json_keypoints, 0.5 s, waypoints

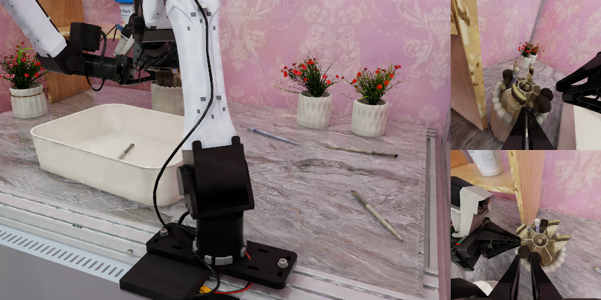R 436 51 172, 78 42 -46, 44 -90 -7, 17. L 468 96 132, 42 -89 -16, -84 -45 30, 4. Camera -438 -509 378, 84 38 -39, 41 -91 0
{"right": {"points": [341.5, 1.0, 227.2, 427.6, 67.5, 173.3, 443.6, 34.7, 170.8]}, "left": {"points": [417.8, 203.1, 150.9, 458.1, 90.5, 135.2, 478.0, 101.1, 128.1]}}

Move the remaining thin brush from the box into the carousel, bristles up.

{"right": {"points": [230.4, 37.6, 158.9, 277.0, 70.6, 51.4, 286.4, 30.3, 51.0]}, "left": {"points": [416.3, 202.9, 140.4, 455.2, 90.1, 122.2, 475.7, 101.3, 113.8]}}
